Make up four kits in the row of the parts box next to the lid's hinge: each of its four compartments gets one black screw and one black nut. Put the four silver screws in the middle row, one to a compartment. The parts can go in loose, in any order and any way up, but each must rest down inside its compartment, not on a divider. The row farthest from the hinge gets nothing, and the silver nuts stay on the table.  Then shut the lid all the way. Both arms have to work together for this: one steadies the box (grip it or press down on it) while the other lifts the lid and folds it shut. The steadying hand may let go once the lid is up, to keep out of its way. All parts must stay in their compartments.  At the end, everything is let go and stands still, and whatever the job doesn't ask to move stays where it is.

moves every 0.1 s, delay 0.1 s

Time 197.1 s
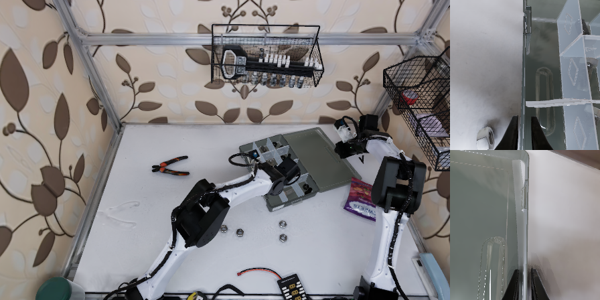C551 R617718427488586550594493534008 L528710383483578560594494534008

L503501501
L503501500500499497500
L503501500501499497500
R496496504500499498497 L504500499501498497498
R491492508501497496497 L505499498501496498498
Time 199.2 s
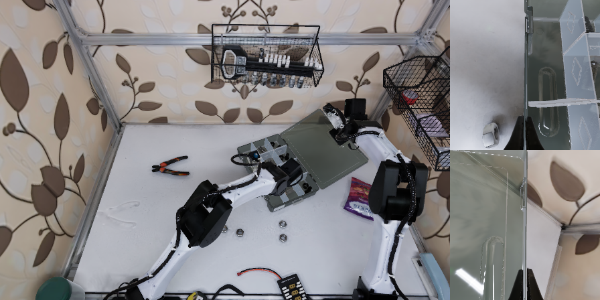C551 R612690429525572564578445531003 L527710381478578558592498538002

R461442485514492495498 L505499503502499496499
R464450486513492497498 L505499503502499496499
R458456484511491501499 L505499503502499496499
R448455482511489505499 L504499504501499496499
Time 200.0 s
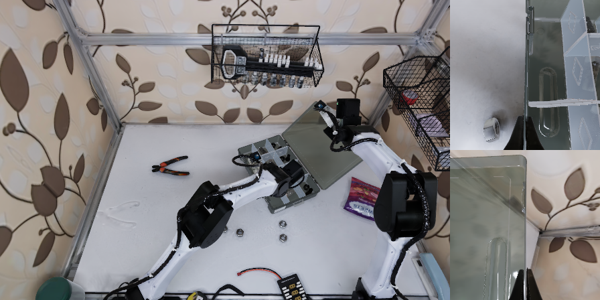C551 R604676423533559574567431526002 L528710380477578558592498539002

R461472493506489511526 L505499506502499495499
R463472494506490510518 L505499506502500496499
R478475497506493507500 L503499506501500497498
R490485500505496504500 L503499506501501497499
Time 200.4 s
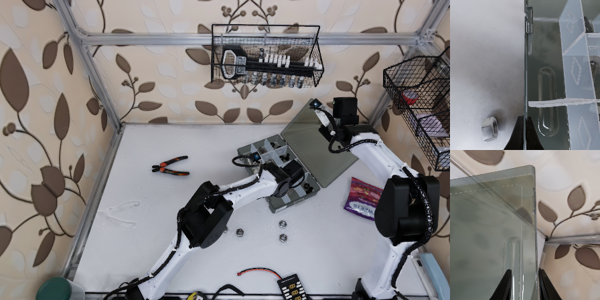C551 R595672421522560577570436530027 L528710380478578558592496540002

R502492503504500501500 L503499505
R522497506501505501521 L503499505
R532497508498507503521 L503499505
R538500509495508505511 L503499505
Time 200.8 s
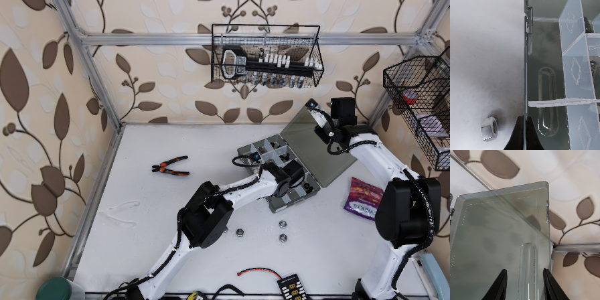C551 R592672419515563576573441535047 L528710380478578558591496540002

R541504511493508506500 L503499505
R530515506490507506520 L503499505
R519524500487506506520 L503499504
R511526497485505507511 L502499504
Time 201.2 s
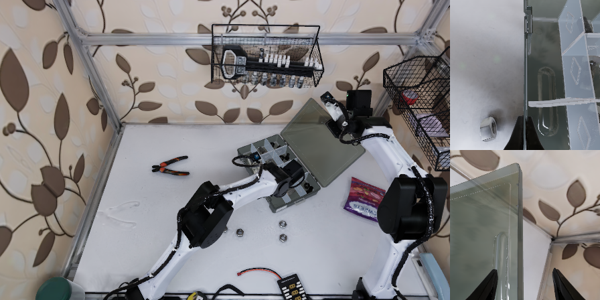C551 R601670421515567573579447532062 L529710380478578558591496540002

R511522497486505507500 L502499504
R509522496487505507518 L502499504
R510524493486505506518 L502499504
R509526492486505506510 L502499504
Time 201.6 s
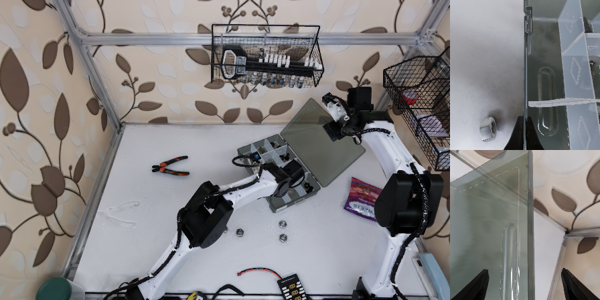C551 R601674419510577562584460536085 L529710380478578558591495540002

R507525493486505506500 L502499504
R508521495489504504500 L502499504
R508519495490504504500 L502499504
R508517495490503503500 L502499504
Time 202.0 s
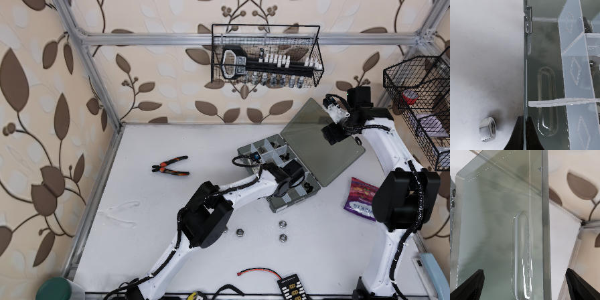C551 R600678416507583555587468538085 L529710380478578558591495540002

R507516497490503503500 L502500504
R507517497490503503500 L502499504
R507519495490503503500 L502499503
R507519494489503503500 L502499503
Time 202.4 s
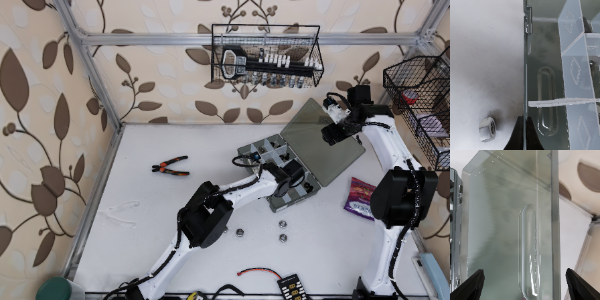C551 R599679415503587549589475538085 L529710380478578558591495540002

R508517496491503502500 L502499503
R509514499494502501500 L502500503
R509513499495502500500 L501500503
R510512501496501499500 L501499502
